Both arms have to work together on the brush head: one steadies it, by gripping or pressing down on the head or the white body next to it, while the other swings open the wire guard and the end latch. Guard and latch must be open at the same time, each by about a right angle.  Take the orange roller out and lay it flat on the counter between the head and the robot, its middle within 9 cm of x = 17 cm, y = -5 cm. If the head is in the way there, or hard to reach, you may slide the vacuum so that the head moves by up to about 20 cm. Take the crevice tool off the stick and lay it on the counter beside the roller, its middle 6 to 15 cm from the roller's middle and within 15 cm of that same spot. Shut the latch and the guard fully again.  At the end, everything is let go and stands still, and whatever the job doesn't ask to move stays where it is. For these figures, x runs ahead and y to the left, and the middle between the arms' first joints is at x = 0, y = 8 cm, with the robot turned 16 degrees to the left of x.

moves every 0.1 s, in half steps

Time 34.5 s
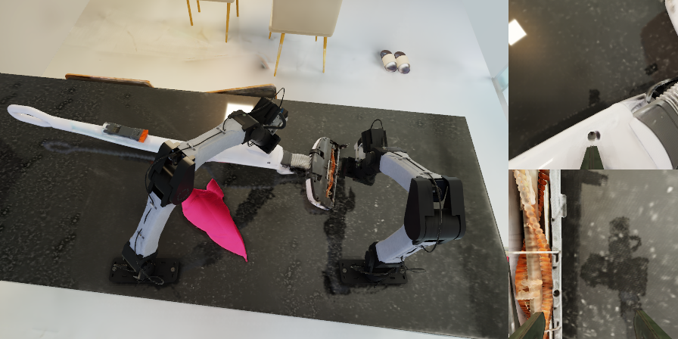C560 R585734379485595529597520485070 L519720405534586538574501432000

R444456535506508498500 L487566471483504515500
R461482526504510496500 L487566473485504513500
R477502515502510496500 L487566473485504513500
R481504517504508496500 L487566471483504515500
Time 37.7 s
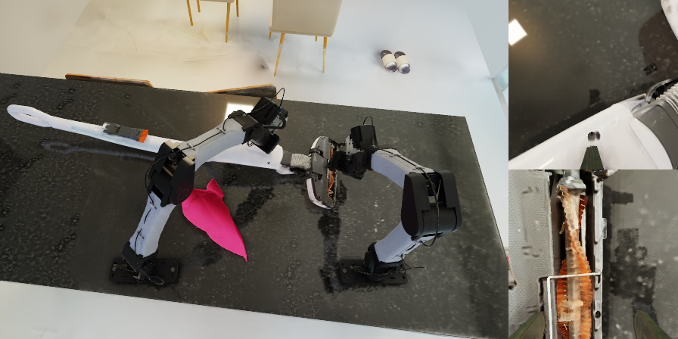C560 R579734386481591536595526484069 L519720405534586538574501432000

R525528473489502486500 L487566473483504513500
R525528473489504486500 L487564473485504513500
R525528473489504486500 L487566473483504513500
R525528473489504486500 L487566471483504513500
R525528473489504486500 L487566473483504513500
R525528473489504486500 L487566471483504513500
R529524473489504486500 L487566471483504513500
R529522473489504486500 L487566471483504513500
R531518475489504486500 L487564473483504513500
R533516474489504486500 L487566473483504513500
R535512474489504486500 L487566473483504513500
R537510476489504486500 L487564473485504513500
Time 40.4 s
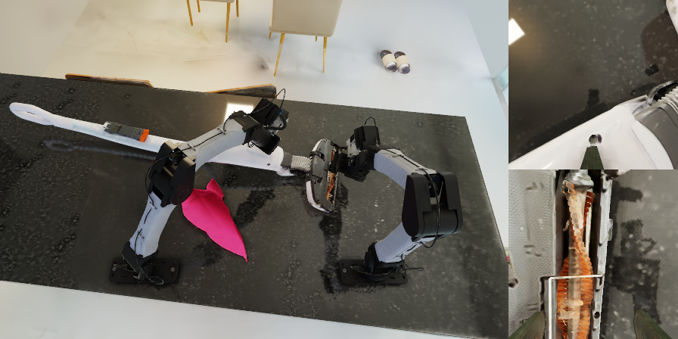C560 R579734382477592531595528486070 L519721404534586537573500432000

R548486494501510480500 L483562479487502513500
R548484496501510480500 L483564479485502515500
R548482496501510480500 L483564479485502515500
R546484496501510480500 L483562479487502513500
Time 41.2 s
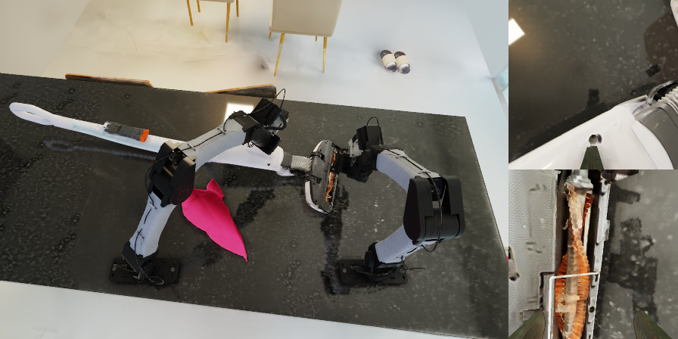C560 R580732381478593530595528485070 L519721404534586537573500432000

R540490502503508480500 L483562479487502513500
R538494504501508482500 L483564479485502515500
R534496504501508482500 L481564479485502515500
R534496504501508482500 L483562479487502513500
R536496500499512484500 L483562479487502513500
R538496496499516484500 L483562479485502515500
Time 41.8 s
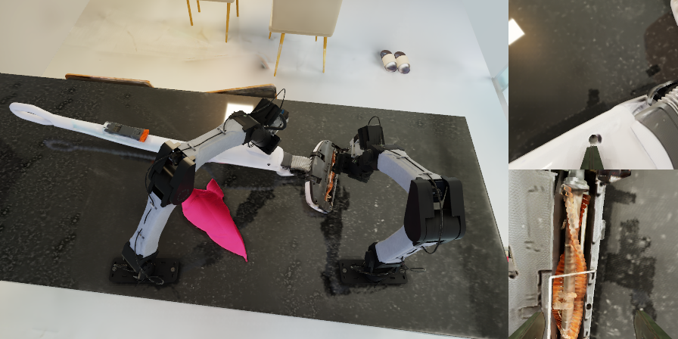C560 R581731380479593531595527485070 L519721404534586537573500432000

R542496492497520484500 L481562479485502515500
R543500488497522484500 L483562479487502513500
R545506488497518486500 L483562479487502513500
R545514486497516486500 L481562479485502515500
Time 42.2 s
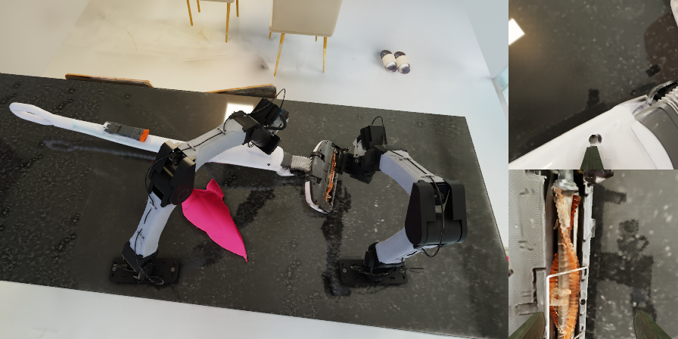C560 R583730380481593531595526481070 L519721404534586537573500432000

R547522486497514486500 L481562479485502515500
R547530482495512486500 L483562479485502515500
R549538482493510484500 L483562479487502513500
R553542479491510482500 L483562481487502513500
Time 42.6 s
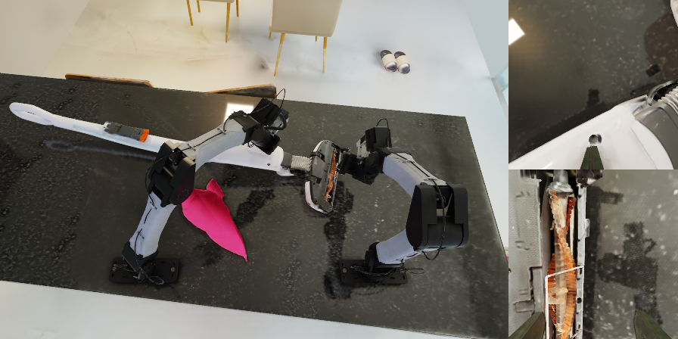C560 R584730379478592533593529480070 L519721404534586537573500432000

R557544479491510480500 L481562479485502515500
R555544479491510476500 L483562479485502515500
R559546477489510475500 L483562479487502513500
R563550477487510473500 L483562481487502513500
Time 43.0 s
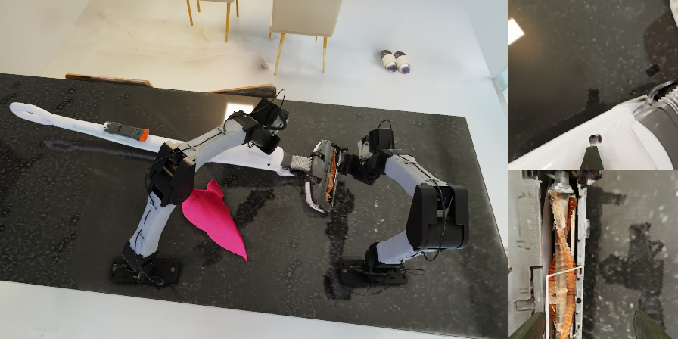C560 R585730379474590535592533482070 L519721404534586537573500432000

R567554475487512473500 L483562479487502515500
R569556475487512471500 L483562479487502515500
R567556475484514469500 L483562481487502515500
R565554473484514467500 L483562481487502513500
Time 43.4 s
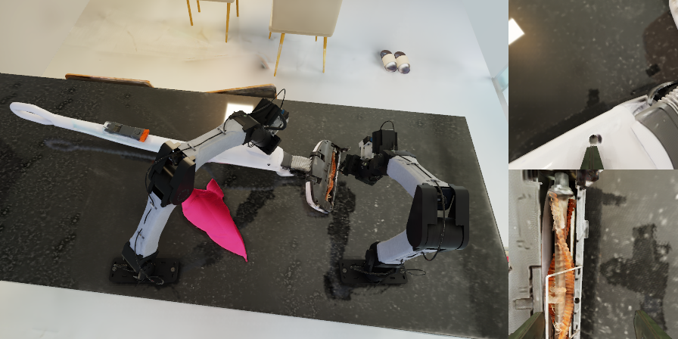C560 R586730379472589536592536483070 L519721404534587537573500431000

R563556473482514467500 L483562481487502513500
R563554473482514467500 L481562481487502515500
R563554473482514467500 L483562481487502515500
R563554473482516467500 L483562481487502513500
R563554473482516467500 L483562481487502515500
R563556473482516467500 L481562481487502515500
R563552473482516467500 L483562481487502513500
R563548473482516467500 L483562481487502513500
R563544475482516467500 L481562481487502515500
R563542475482516467500 L481562481487502515500
R565538479484516467500 L483562481487502513500
R563534479484516467500 L483562481487502513500
R563532479484514467500 L481562481487502515500
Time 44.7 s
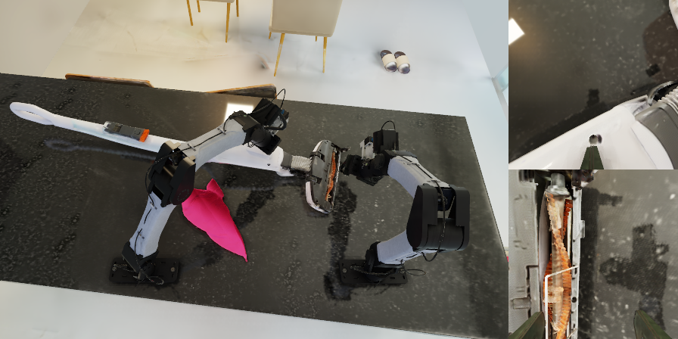C560 R587730379473589536592535483070 L519721404534587537573500431000

R559528481484514469500 L481562481487502515500
R555534483487512471500 L483562481487502513500
R549540484489510473500 L483562481487502513500
R541544482487508477500 L483562481487502515500
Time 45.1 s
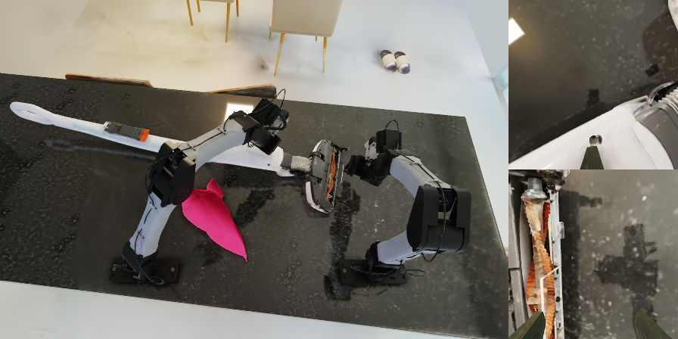C560 R592731378481592535593528478070 L519721403534587536573500431000

R531550480487506481500 L483562481487502515500
R515544481487502487500 L483562481487502513500
R501530486492498494500 L483560481487502513500
R496504502 L483560481487502513500
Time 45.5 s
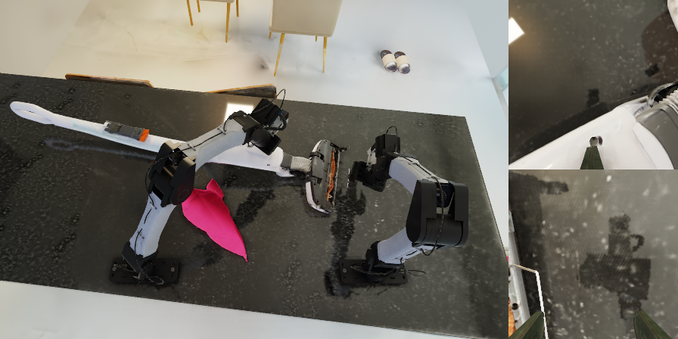C560 R596737375488595529594520473070 L519721403534587536573500431000

R494498506 L483562481487502513500
R492498506 L483562481487502513500
R492498506 L483560481487502513500
R494498506 L483562481487502513500
